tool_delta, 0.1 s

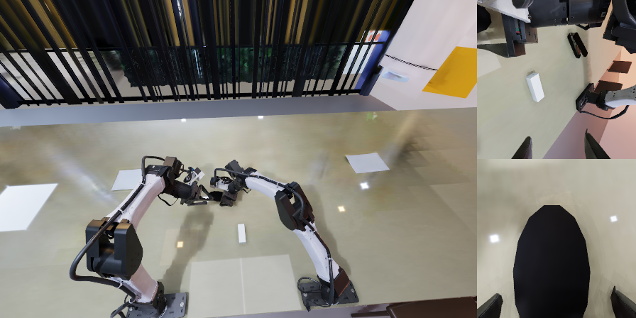R -80 835 504, -54 84 6, 15 3 99, 91. L -127 658 380, 79 61 0, 61 -79 -11, 43. Camera 861, 0 74 68, 100 0 0

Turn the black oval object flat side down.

R505498502499500500501 L500500500500500500501
